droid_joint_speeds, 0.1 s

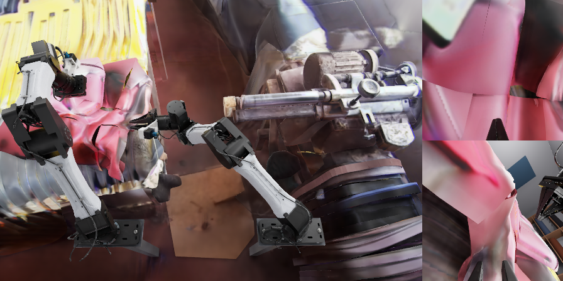R joints 44 163 111 50 -49 -54, 385 256 40, -4 100 -2, 62 4 79, 20. L joints 21 125 111 -59 12 16, 477 431 112, 34 -8 -94, 3 -99 10, 0. Camera -123 -27 887, 46 -1 -89, -1 -100 1

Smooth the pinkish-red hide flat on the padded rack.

[-0.01, 0.00, 0.00, 0.00, 0.01, 0.10, 1.00, -0.06, 0.07, 0.15, -0.13, 0.00, -0.01, 1.00]
